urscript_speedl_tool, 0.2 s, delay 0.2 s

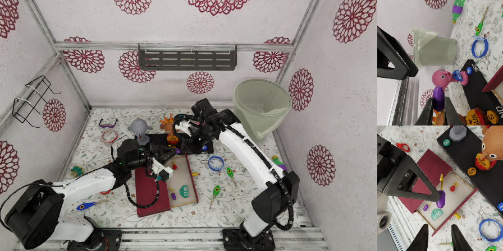R -5 630 413, -52 84 12, 55 23 81, 30. L -60 675 418, 90 19 40, -13 98 -17, 14. Camera 887, 1 77 64, 100 -1 0

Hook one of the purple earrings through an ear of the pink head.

speedl(in_tool([0.016, 0.012, 0.080, -0.27, -0.08, 0.11]), a=5) # right
rq_move(175) # right
speedl(in_tool([0.000, -0.003, -0.002, 0.00, 0.00, 0.00]), a=5) # left
rq_move(255) # left
